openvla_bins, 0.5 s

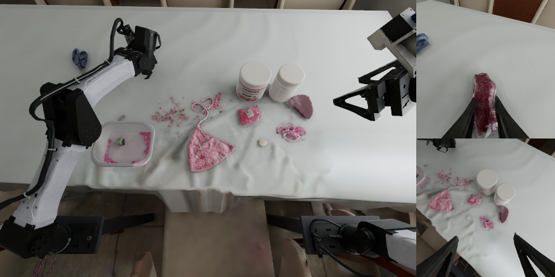R 304 -101 353, -37 -16 91, 80 -55 23, 88. L -291 -340 716, -44 -46 77, 85 -49 19, 29. Camera 554, -1 -37 -93

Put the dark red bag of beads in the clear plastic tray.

128 128 128 128 128 128 246 130 158 72 123 142 147 0
